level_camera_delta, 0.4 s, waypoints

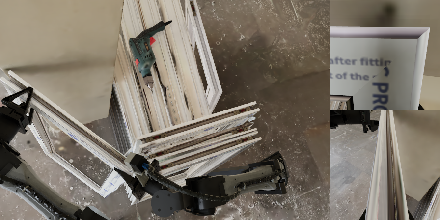R 59 727 47, -77 43 48, 57 12 81, 35. L -196 738 227, 39 19 90, 6 -98 18, 52. Camera 1611, 23 94 27, 97 -24 0

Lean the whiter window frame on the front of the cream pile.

R502477502503501506465 L505470498504501500458
